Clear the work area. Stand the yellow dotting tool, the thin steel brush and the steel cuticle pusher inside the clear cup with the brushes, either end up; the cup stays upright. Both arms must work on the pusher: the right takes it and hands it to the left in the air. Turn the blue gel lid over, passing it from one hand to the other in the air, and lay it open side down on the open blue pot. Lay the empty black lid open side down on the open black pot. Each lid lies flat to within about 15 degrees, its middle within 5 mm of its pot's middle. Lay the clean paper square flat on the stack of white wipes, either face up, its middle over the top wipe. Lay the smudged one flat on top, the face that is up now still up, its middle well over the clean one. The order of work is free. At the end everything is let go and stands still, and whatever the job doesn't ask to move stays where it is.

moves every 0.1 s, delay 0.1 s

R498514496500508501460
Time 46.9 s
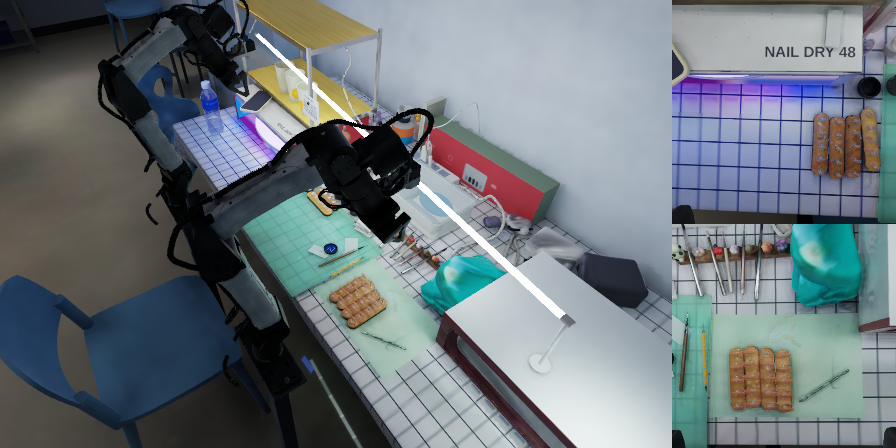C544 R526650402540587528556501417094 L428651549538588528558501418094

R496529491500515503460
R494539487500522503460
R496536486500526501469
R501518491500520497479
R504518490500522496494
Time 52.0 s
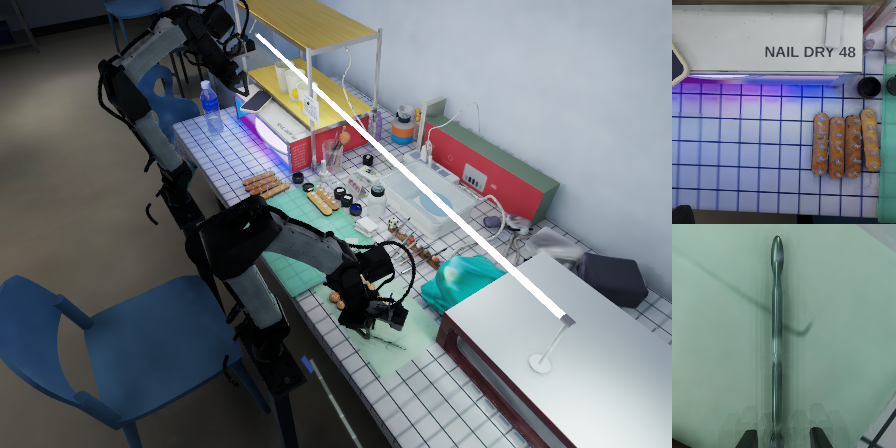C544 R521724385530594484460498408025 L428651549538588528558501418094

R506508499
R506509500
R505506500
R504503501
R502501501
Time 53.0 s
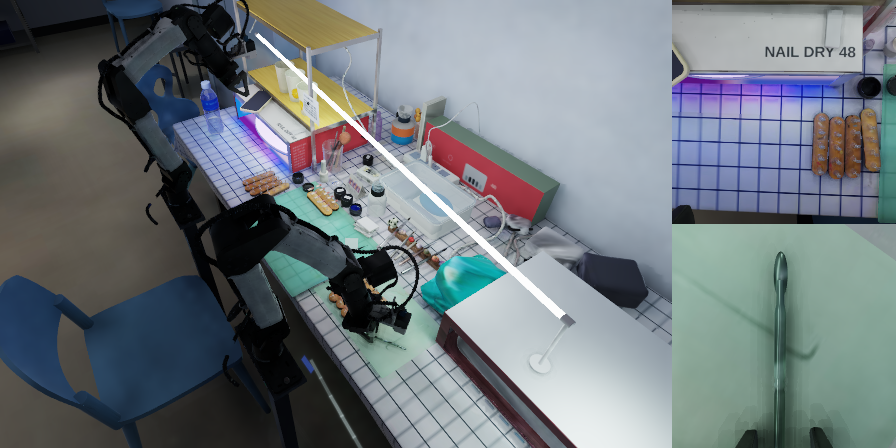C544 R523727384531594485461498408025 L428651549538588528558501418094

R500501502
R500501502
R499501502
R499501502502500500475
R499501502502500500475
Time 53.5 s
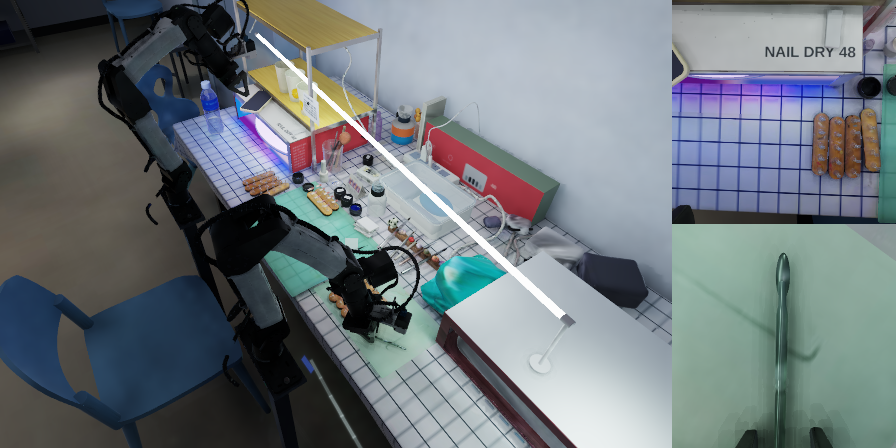C544 R523727385531594485462499408017 L428651549538588528558501418094

R499501501501500501492
R498501500
R498501500
R498501500
R498501500
R498501500
R496486501 L509502488497503500460
R494471502 L517505476494507501460
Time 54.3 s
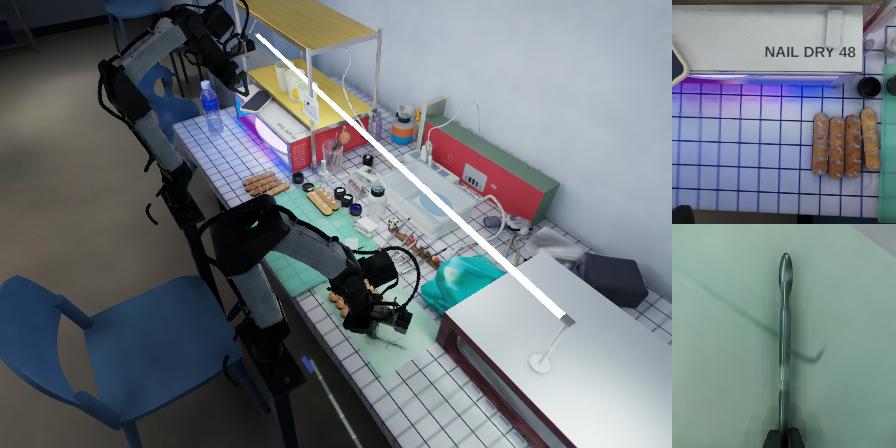C544 R524727385532594487461500408004 L428651549538588528557501418085

R494458503 L523507467491509501465
R494453510502498497497 L525510462488509502485
R492456516504497495497 L524511460486509503492
R486464519504496495497 L523509459486509503500
R482468525506494494497 L523507458486508502500
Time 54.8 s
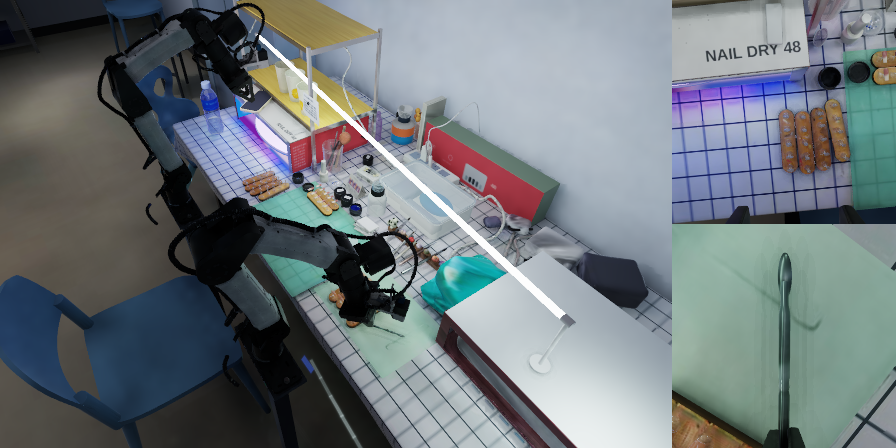C544 R520716387532594490465502406004 L438654538539591516546496411041

R482468530509493492497 L522505458486508502500
R481468535511492491497 L522505457485508502500
R487476525509496493497 L514504468488505502500
R485479525509496493497 L514504467488506502500
R483480528510496493497 L516504464487507502500
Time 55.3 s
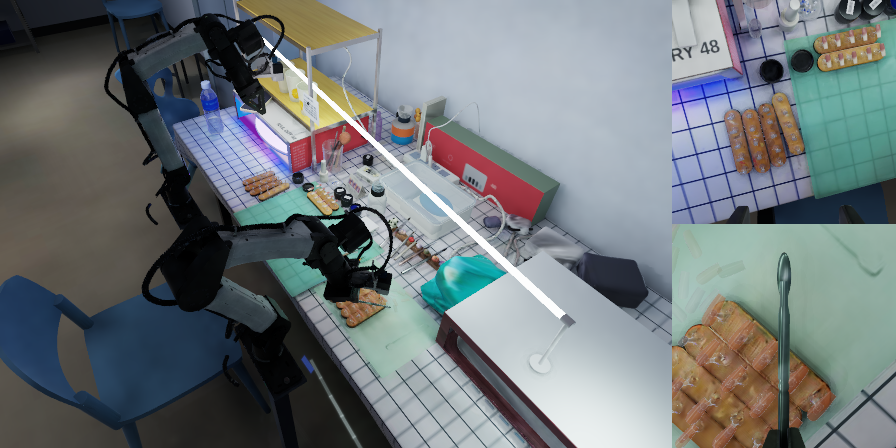C544 R512708398537593503478512403004 L447656526539592501535486407041

R479478534512493491497 L521505458486509502500
R478479535513493490497 L524506456485510503500
R478482533512494491497 L524505455485510503500
R480483532512495490497 L524503457485510502500
R484481532513496489497 L524504456485510502500
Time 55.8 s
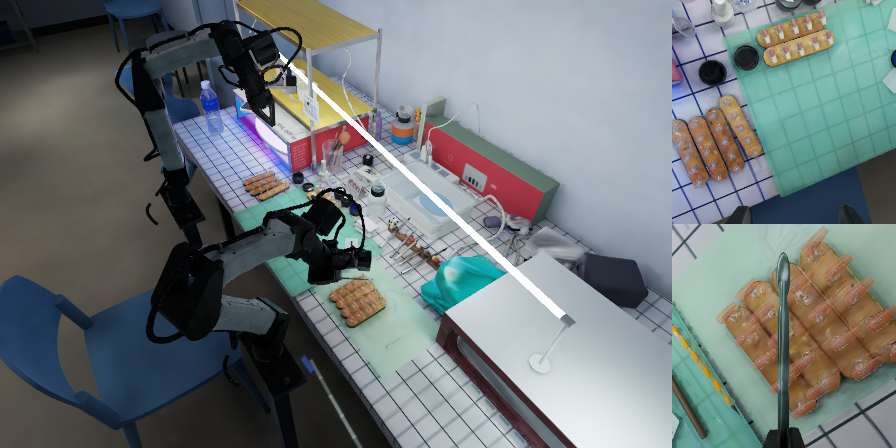C544 R501703412540589522495526403004 L456660513535592485524476406041

R486479534515496487497 L524504455485510502500
R490477536516497486497 L525503456485510501500
R490476539518497486497 L526503455485510501500
R490475541519497486497 L527503456485510501500
R490474541519497487497 L527503456485510501500
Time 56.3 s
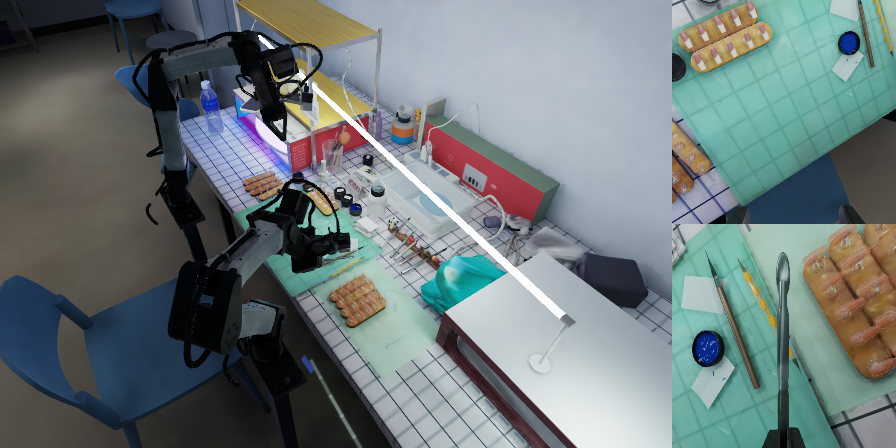C544 R490701424541583538513536407004 L466663498529590469512464407041

R490473542520496487497 L527504455485510501500
R489473543520496487497 L527504455485510501500
R488474543520496488497 L526503455486510501500
R487473545521495488497 L525505455486509501500
R487471545522495489497 L522507456486509501500
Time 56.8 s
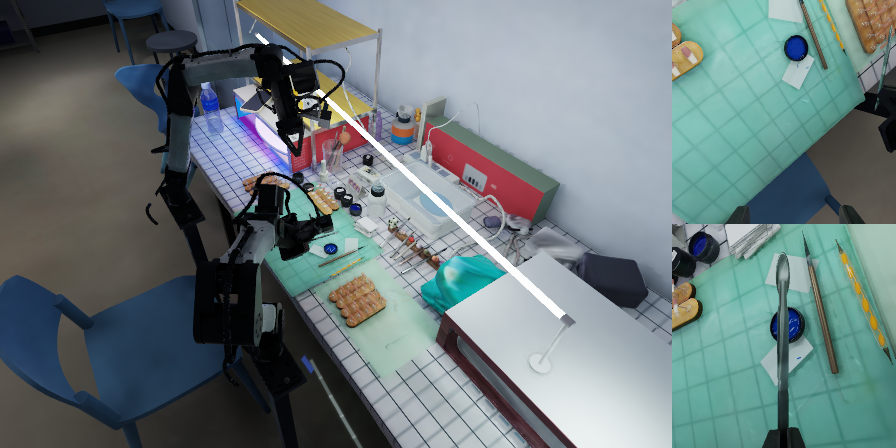C544 R482698438542572555530546416004 L476667484522586454501453412041

R487470543522496490497 L520508458487508502500
R492470534519498491497 L515504468489506501500
R494471530517498492497 L510504475491504501500
R495473527516499492497 L505503481493502501500
R494475526515498492497 L504504483494501501500
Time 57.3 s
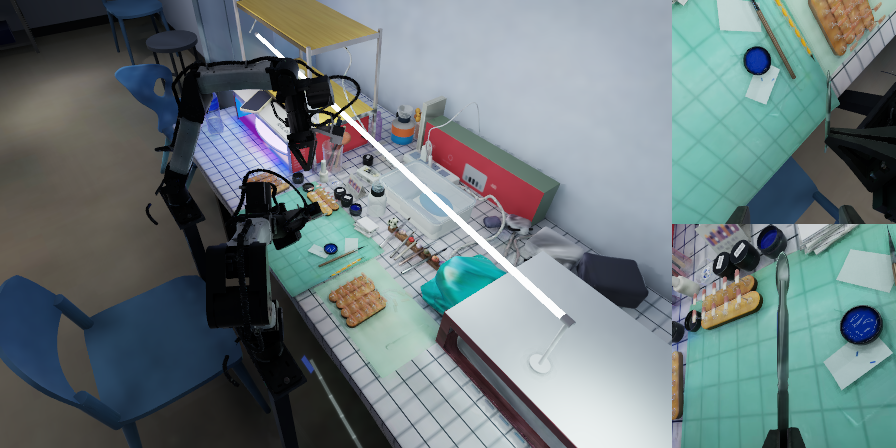C544 R475695449540562568540555426004 L483671474518582446494446416041

R494477523514498493497 L502507483494501502500
R496476520513499494497 L500509484495501503500
R497476518512500494497 L499510486495501504500
R497477516512500495497 L499507486495501503500
R497477515512500495497 L499508487495501503500
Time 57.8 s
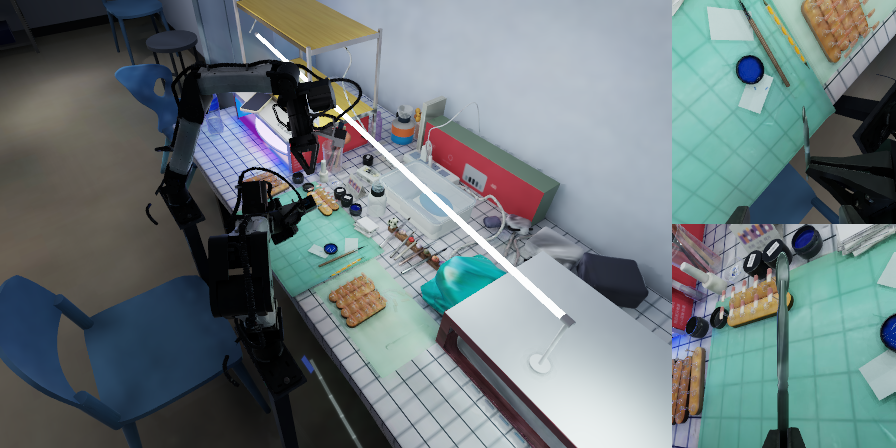C544 R472694454538557573546557432004 L484672472520581445493445417041

R497477515512500495497 L498508487495501504500
R497479514511501496497 L497507487495502503500
R499481511510502496497 L497505488496502503500
R501481509509502497497 L496505489496502504500
R502480507509503497497 L496503490496501503500
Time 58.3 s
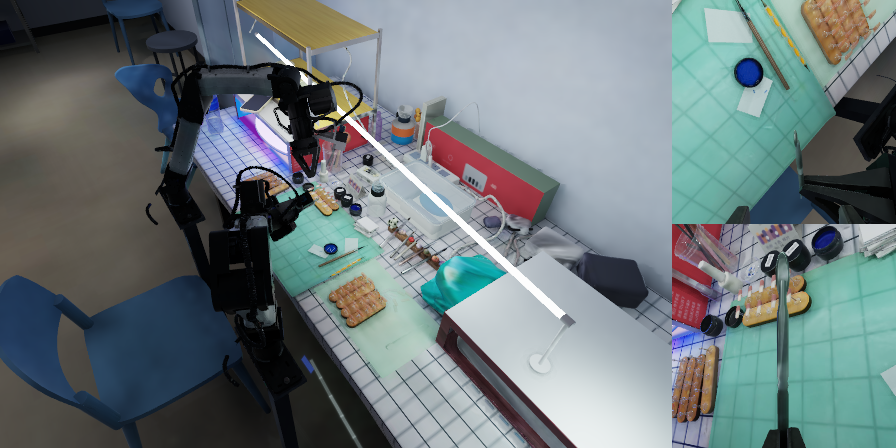C544 R471693457537553576549558435004 L485674471520581445493445417041

R502481506508503497497 L497503490496501503500
R502482506508503497497 L497503490496501503500
R502482506508503497497 L496502492496501503500
R502483505507502498497 L497503494497501503500
R502487504506502498497 L498503498498500502500
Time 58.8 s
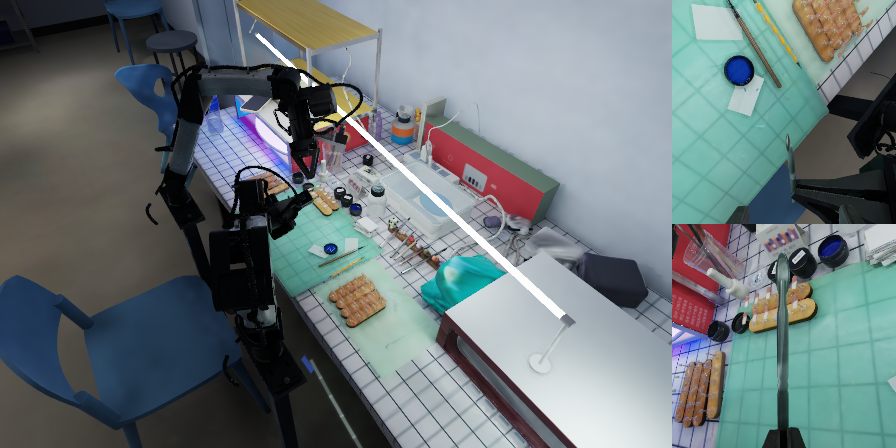C544 R471691458539550577549560437004 L484673469518580443493443418041

R501490502504501499497 L499503499
R500493502 L500503500
R499496501
R499496500
R499497500
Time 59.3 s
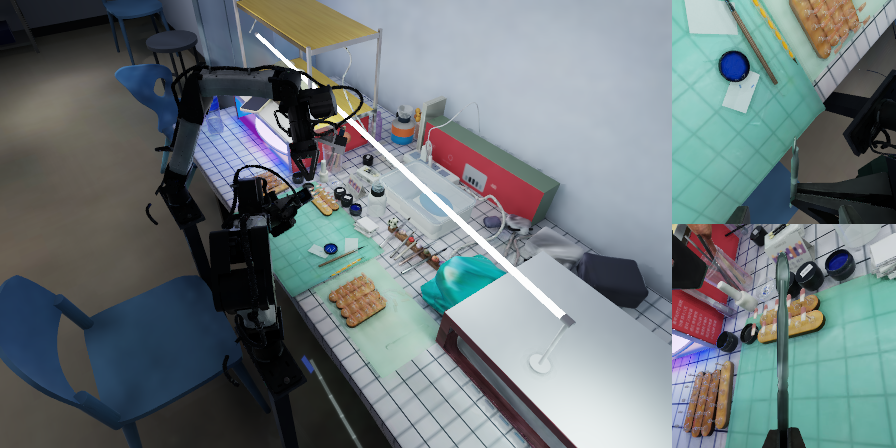C544 R471689459541547579549561438004 L484674468517579441494441419041

R499497500
hold
hold
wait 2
L502506494
L503511489
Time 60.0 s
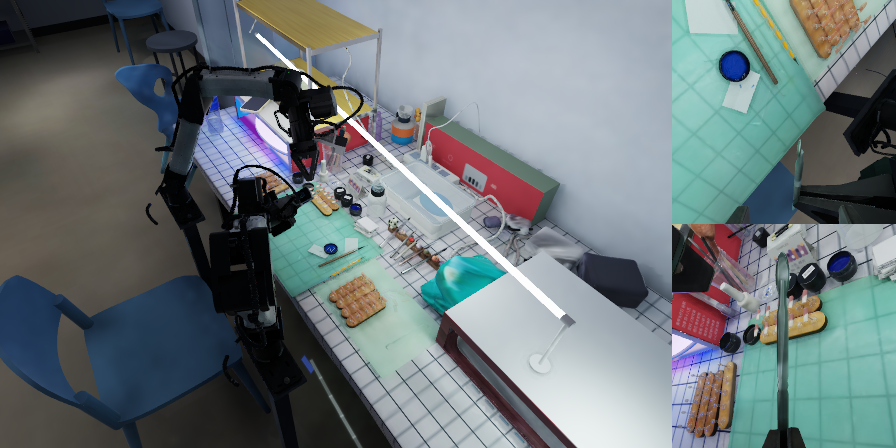C544 R471689459541546579549562439004 L484674468517579441494441419041

L503514487
L502514488
L504512491
L504511494
L503510495
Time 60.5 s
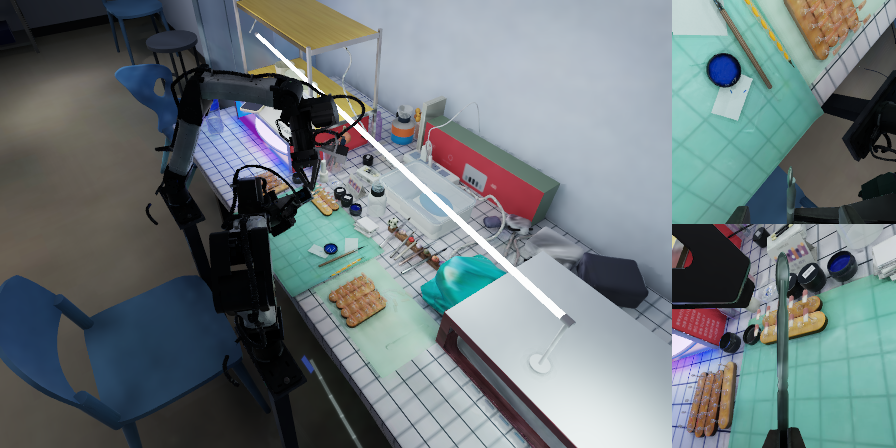C544 R471689459541546579549562439004 L485678463516579440494441420041

L503510496
L502511496
L502511496
L502511497
L502509499
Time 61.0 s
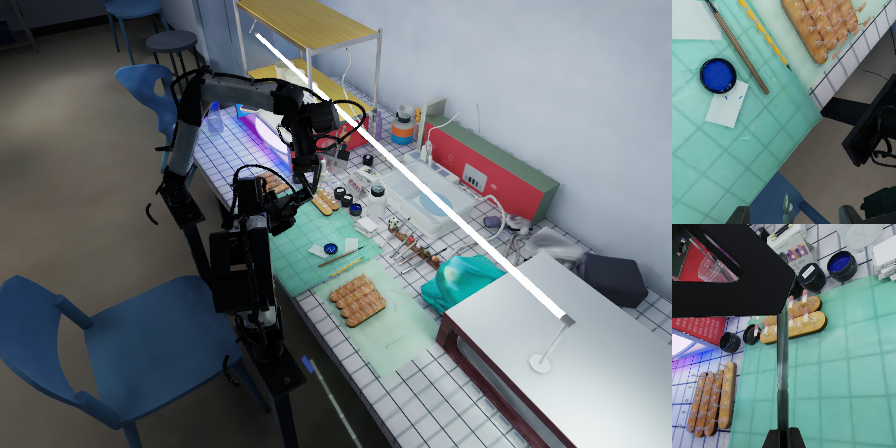C544 R471689459541546579549561439004 L485681461517578440494440420041

L501507500
L500506501
L500506501
L500506502
L500506502
L500506502
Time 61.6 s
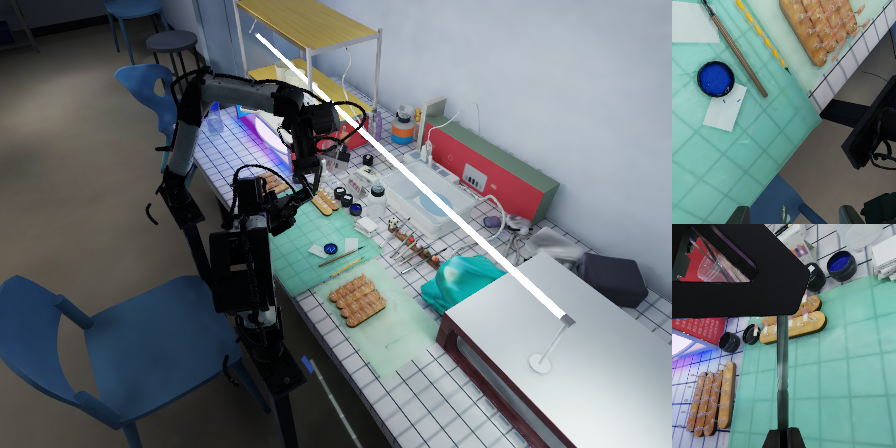C544 R471689459541546579549561438004 L486681460517578440493440420041

L500505502
L500503502
L500501501
L500500501
hold
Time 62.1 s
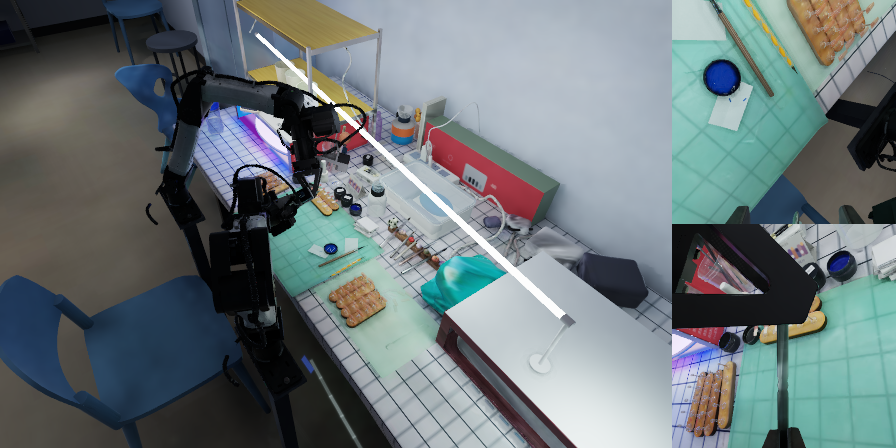C544 R471689459541546579549561439004 L486683461517579441494441419041

hold
L500499500500500500460
L500499500500500500460
L500499500500500500482
hold
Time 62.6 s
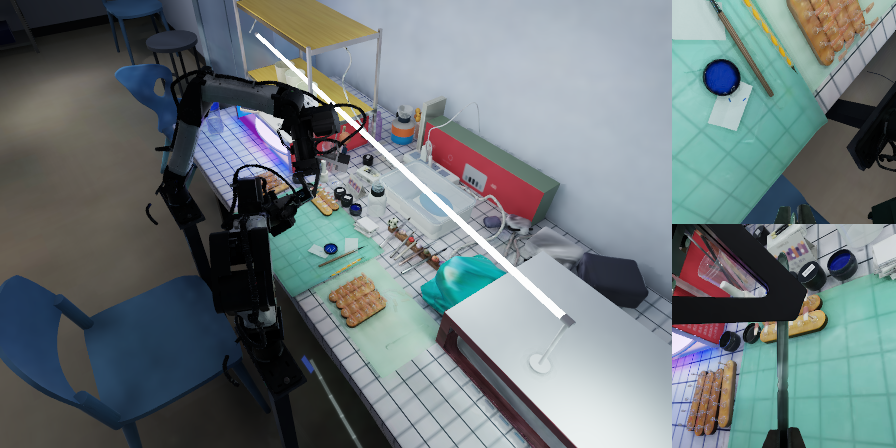C544 R471689459540546579550561439004 L486683461517579441494441419004

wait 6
R501500500500500500521
R501500500500500500521
R500500500500500500516
hold
L499499499
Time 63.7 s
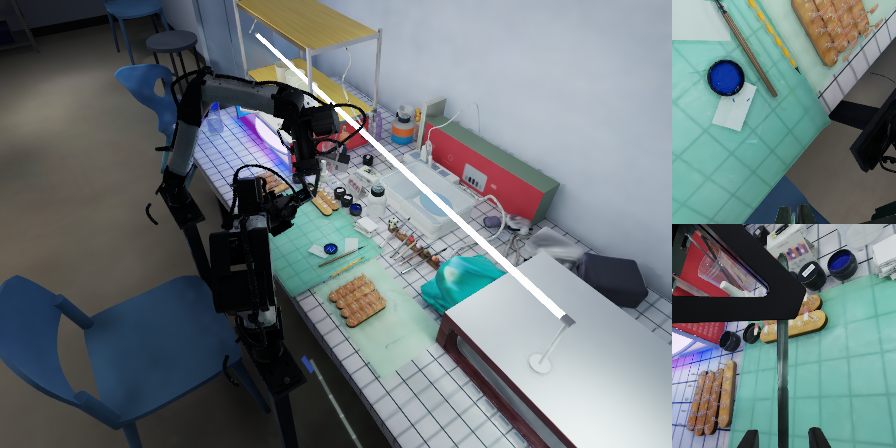C544 R471689459540546579550561439024 L486683461517580442495442418004

L499499499
L500499499
L500499499
R494496490 L503488507500500500497
R487492481 L507478516501499499497
R489494479498501500500 L507476524507495495497
R500501482496503500500 L500483531513491493497
R512509485492504500500 L495492535519487492497
R515511486490503500500 L493488536521485488497
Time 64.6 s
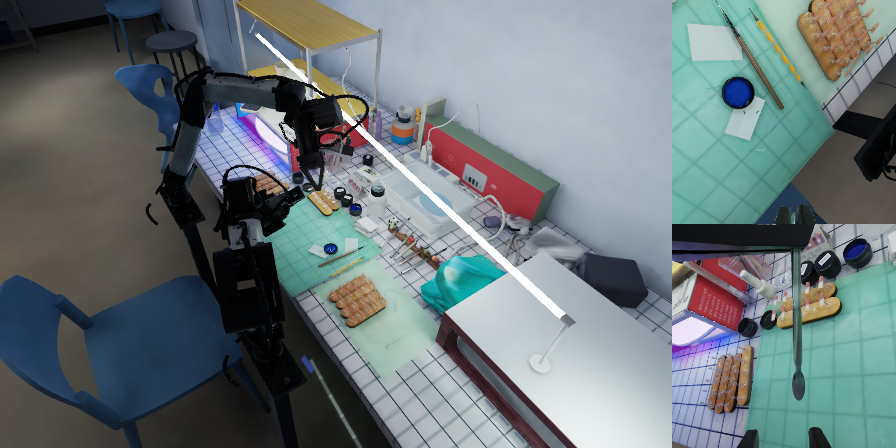C544 R466685455536546582551564442024 L489680465521583448495448415004

R521510487487501502500 L497481535521484483497
R525512487483498505500 L503480535522483480497
R527516488480495506500 L506482532522483480497
R525520488477492506500 L507484530522483480497
R521523488476489507500 L507484531522482480497
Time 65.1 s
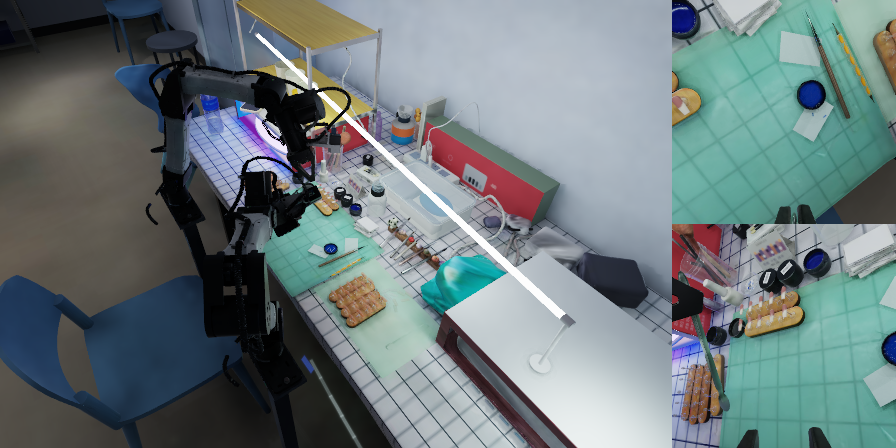C544 R477684452536557574545558433024 L485680476537590475505471404004

R520526489475488508500 L506482533522482479497
R519529490475487509500 L507480533523482478497
R519528490475487509500 L506478534523482477497
R519527490476487509500 L507478534523481476497
R519525490476487510500 L506477535522481476497
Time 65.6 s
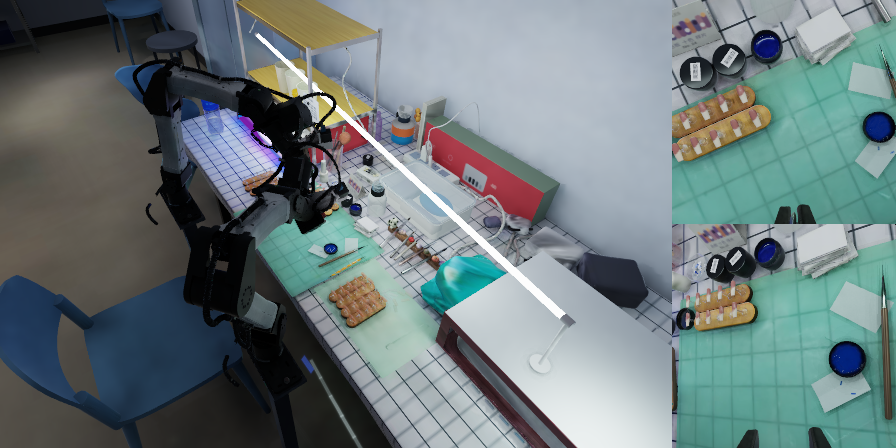C544 R489688450526575560546545423024 L484683484550586505517496402004

R519526489476488510500 L506475535522480476497
R519526488476488511500 L505473535522480475497
R519527486476489511500 L504472534522480475497
R519526485476489512500 L502472534522481475497
R518527484476490512500 L501470534522480474497
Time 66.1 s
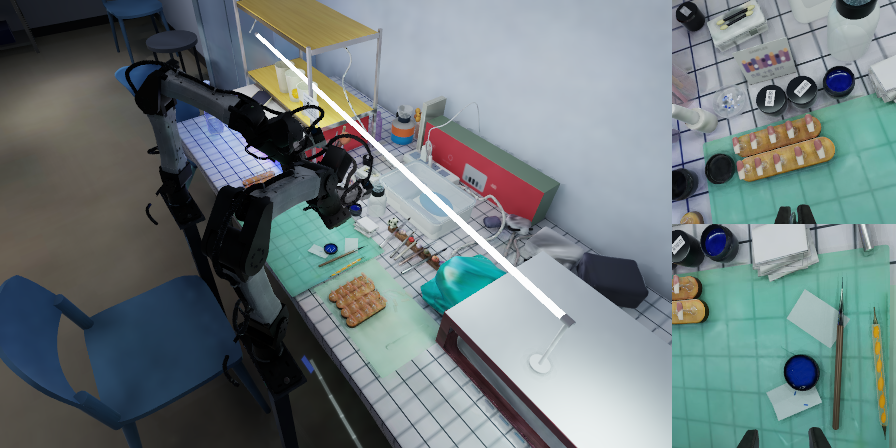C544 R502692450515589542549530419024 L483684493560572536533519408004

R517527483476490513500 L500469534522480474497
R515528481476491513500 L499468534522480474497
R515528480475491513500 L498468533523481474497
R512529479475492514500 L496470533523481475497
R510530479475492514500 L495472531523481477497
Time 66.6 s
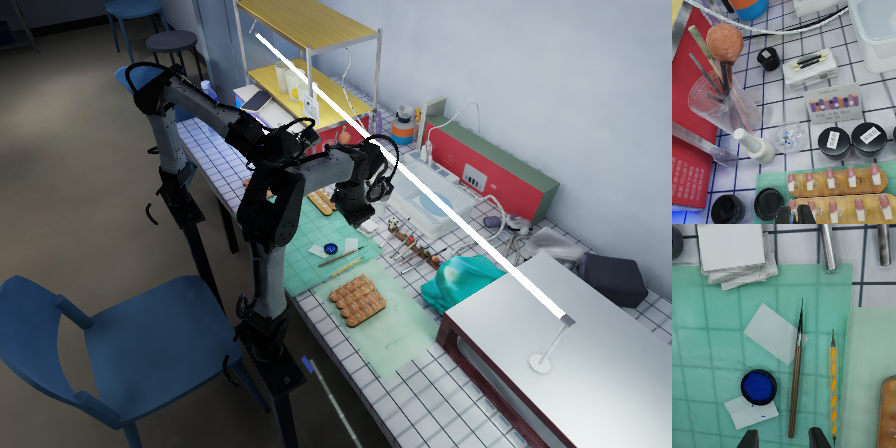C544 R513696450505597523555517418024 L483683503563547562553533422004

R502526478479494512500 L496473523518485481497
R497524476482495510500 L496477522518485482497
R494521476484497508500 L494481522517485483497
R496519479485498507500 L492485521516485486497
R497522481485498507500 L492484520513486487497
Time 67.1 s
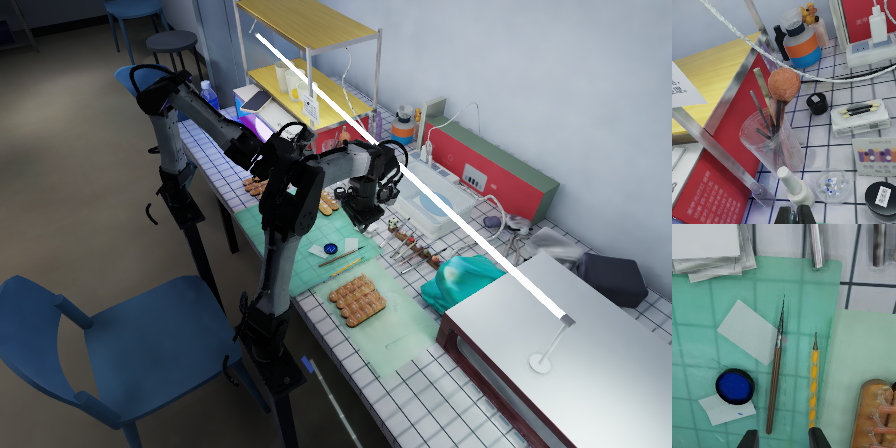C544 R516700450497599511559511420024 L483681509560522577567539436004

R496524481485498507500 L492481518511487487497
R495525480484498507500 L490483517509488488497
R495524481484498507500 L489486518508488489497
R495524481484498507500 L488488519508488490497
R495522481485498507500 L488488518507489490497
